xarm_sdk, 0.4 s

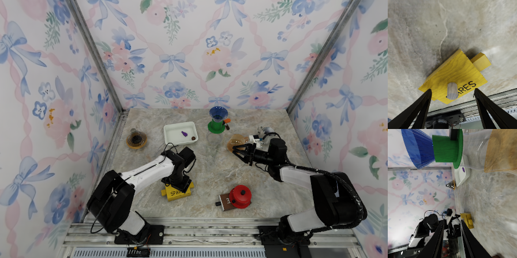R 332 -120 157, 41 89 -20, -10 -17 -98, 30. L 193 157 61, 1 1 -100, -43 -90 -1, 76. Camera -120 83 879, 63 0 -78, 0 -100 1
right.set_servo_cartesian([331.6, -120.0, 157.1, -101.3, 0.9, -25.2])
right.set_gripper_position(277)
left.set_servo_cartesian([193.5, 156.8, 60.7, -179.4, -0.5, -25.7])
left.set_gripper_position(700)

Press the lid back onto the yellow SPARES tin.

right.set_servo_cartesian([331.6, -120.0, 157.1, -101.4, 1.0, -25.2])
right.set_gripper_position(279)
left.set_servo_cartesian([193.4, 157.2, 68.7, -179.4, -1.1, -49.7])
left.set_gripper_position(806)
